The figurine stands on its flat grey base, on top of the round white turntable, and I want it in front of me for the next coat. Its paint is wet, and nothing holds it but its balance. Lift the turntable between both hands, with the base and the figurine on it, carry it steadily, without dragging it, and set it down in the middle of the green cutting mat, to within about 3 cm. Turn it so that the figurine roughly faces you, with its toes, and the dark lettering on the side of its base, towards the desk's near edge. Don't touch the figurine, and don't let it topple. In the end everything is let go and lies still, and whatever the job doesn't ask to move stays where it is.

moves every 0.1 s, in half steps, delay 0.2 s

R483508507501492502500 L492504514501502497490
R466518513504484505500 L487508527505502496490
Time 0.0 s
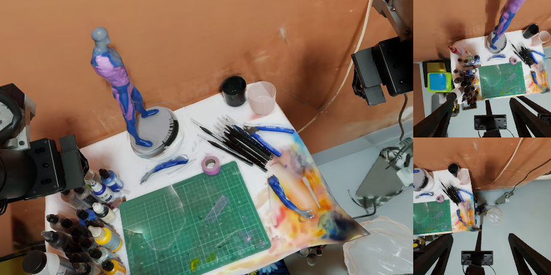C555 R546598334488588546598502522092 L423597308490588547598500520092

R444532522505474509500 L478516543506504493483
R429538521506468510500 L474522549507506491487
R438526511504472511500 L481520540505508492493
R436526512504470511495 L485524538505508492487
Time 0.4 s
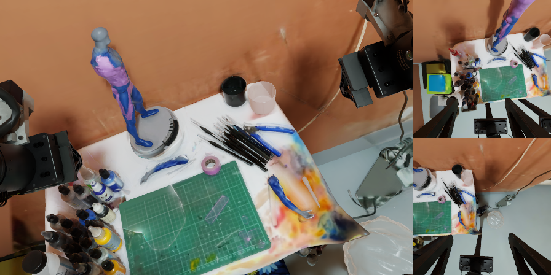C555 R540603339482587547595503531092 L420600313491587548598499521071

R430528519507468512495 L486524542507508491487
R426534518506466510500 L484526543507508491493
R426542518502466512500 L484532541505508492488
R424546521502466512500 L484532541507508491489
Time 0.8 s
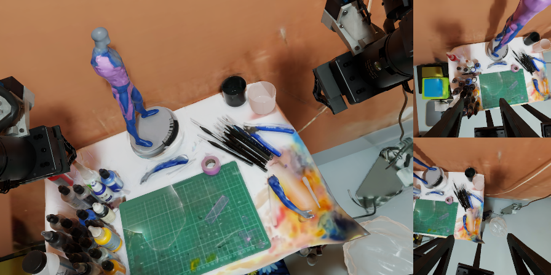C555 R530607342471583547589506545088 L416604320495586550598495519059

R423548521502466512500 L484530541508508493494
R422548520502466510495 L484532541505508492489
R422548520502466510495 L485534540505508492489
R423548521502466510500 L485536540506508493494
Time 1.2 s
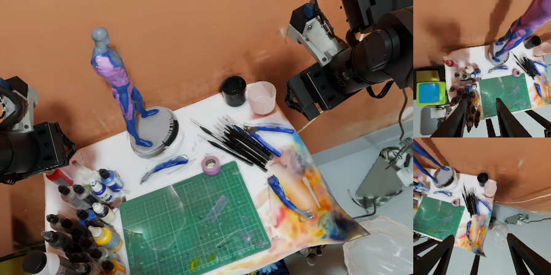C555 R520614347461580545581507557087 L414609326498585552598492517046

R424550519502466512500 L485538540506506493493
R424550519502466512500 L487536539505506492494
R425550516500466511500 L487538537505506492500
R423552517500466511500 L487538539505506492500
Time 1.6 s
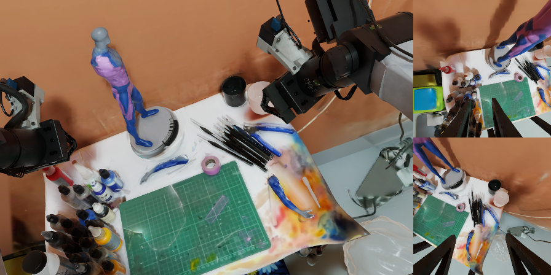C555 R507622353450576540570508571084 L411616333501584554598490515032

R423552517502464510500 L487540539505506492500
R424552514502464512500 L489540539505506492500
R424550514502464512500 L491540538503506492500
R422548515502464512500 L491540538503506492500
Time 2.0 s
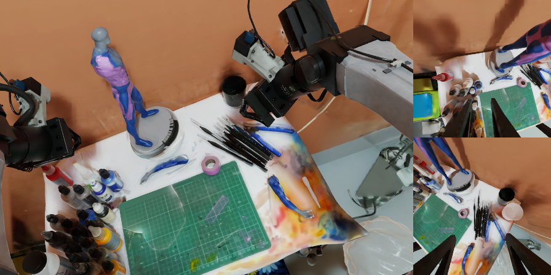C555 R496631358441573533557509581084 L408623340503583555598487514032

R422546515504466511500 L494540539506506493500
R420536520508464514500 L496538540506506493500
R419528523510464515500 L500540539503506492500
R419526523510464515500 L503542542503506492500
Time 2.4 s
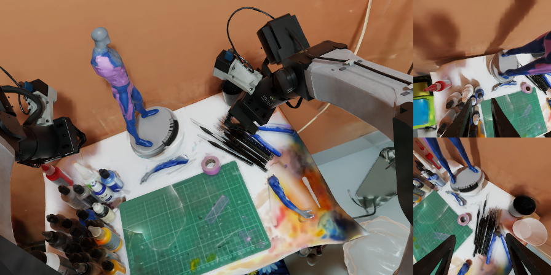C555 R485642362434571524544511589084 L406629346505582557598486512032

R419530518510464515500 L507542545505504492500
R419532518510462515500 L509538546505504492500
R423532517510462515500 L514540542503504490500
R444514511508472514500 L513528529503504492500
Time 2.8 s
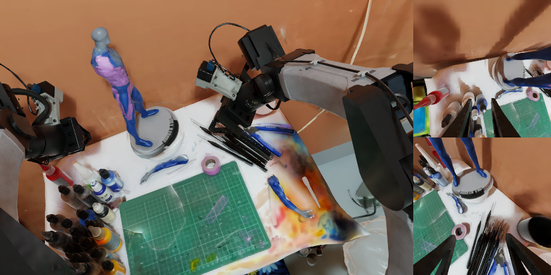C555 R475649365428568516530510595084 L404635351506582558598485512032

R448510505508474514500 L513520529504504494500
R449504507508476514500 L513516529504504494500
R447508508508476514500 L514522531503504492500
R454514503506478510500 L513520529503504492500
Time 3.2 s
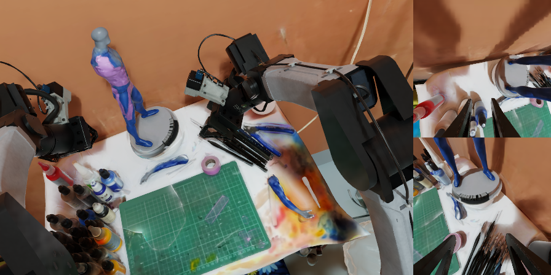C555 R466655368423564508517508598084 L405641355508581558598483511032

R464508501505482509500 L510508526505504496500
R468500502505484509500 L509500524507504495500
R472498500504486509500 L509498524507504497500
R473502497504486509500 L509500522505502496500
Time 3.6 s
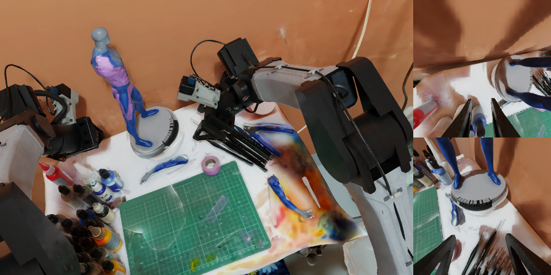C555 R462659369422562503509506599084 L406645357509582557598482511032

R474506495501488508500 L511502522505502496500
R473506496501488508500 L509502522505502496500
R471502498503488507500 L507502523506502498500
R477498500503490507500 L505500519505504496500
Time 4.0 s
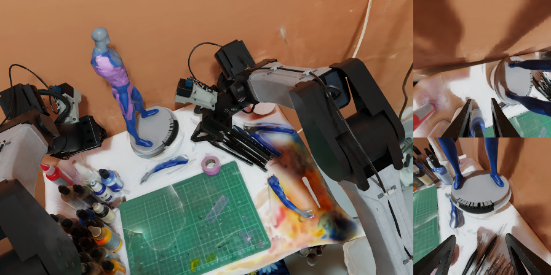C555 R460661368421561501505506600084 L407646359509581558598481511032

R480494499503492507500 L507496517504504499500
R485494499501492508500 L504494516506504498500
R485492499500494506500 L503490514506502498500
R487492499500494506500 L503490514506502498500
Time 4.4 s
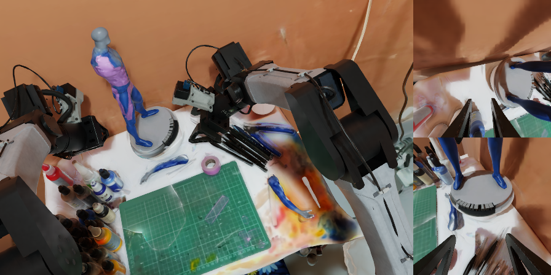C555 R458661369421561500503505600084 L407647360510581557598481511032

R489494498500494506500 L503490514506502498500
R489494498500494506500 L503490514506504498500
R489494498500494506500 L503490514506504498500
R489494498500494506500 L503490514506502498500
R489494498500496504500 L503490514
R490496497 L502490512
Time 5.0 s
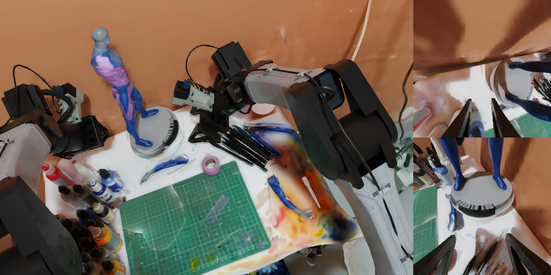C555 R458661369420560499502505600084 L408647360510581558598481511032

R493496498 L502492512
R493496498 L502492512
R494498500 L502492512
R496498500 L502492512
R496498500 L502492512
R495498498 L502492510
R496498500 L502490510
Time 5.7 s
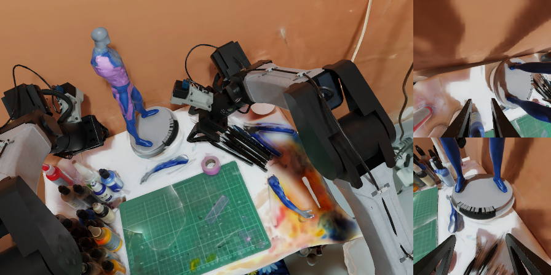C555 R457660369419559498501505600084 L408647360510581558597480510032

R495498498 L501488508
R495498498 L499488509
R495500498 L498490507
R495500498 L498490507
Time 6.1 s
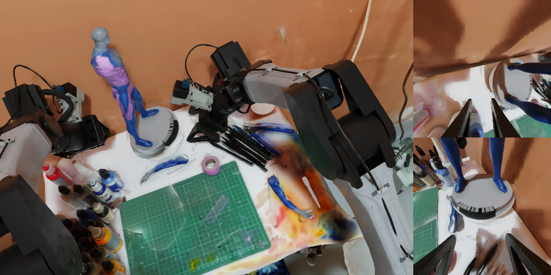C555 R457661369419559498501505600084 L408647361511580558597479510032

R496500500 L498492505
R496500500 L498492505
R496500500 L498492505
R496498500 L498492505
R496498500 L498492505
R497498497 L498492505
R497498497 L500494504
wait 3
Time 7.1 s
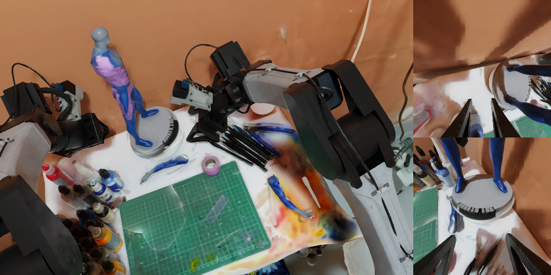C555 R457660369419559498501505600084 L408646361511580559597479509032

R494506500 L504510509500502500495
R490512502 L507522517501504502495
R484520504 L511540522501506502500
R482524505501502502500 L513552523500508500500
R480526504 L514564514500508500500
R482528503 L514570508497510499500
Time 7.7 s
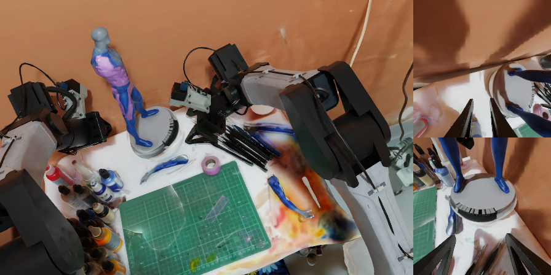C555 R455663369419558498500503600084 L409650366512578561598480507028

R483532500496504500500 L518574495495508498500
R486530501496504500500 L519578488490506497500
R489520504497506497500 L519572482490504497500
R491516504497506497500 L516564481491504499500
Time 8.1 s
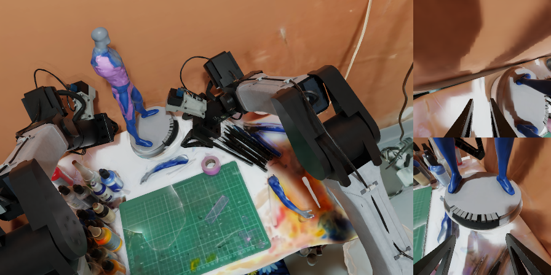C555 R451666369418557498499503600084 L409656370513576564598481504028

R492512507 L514556480491502499500
R493512509 L513554478491502499500
R495512508 L513552478490502497500
R497510510 L510546477490502497500
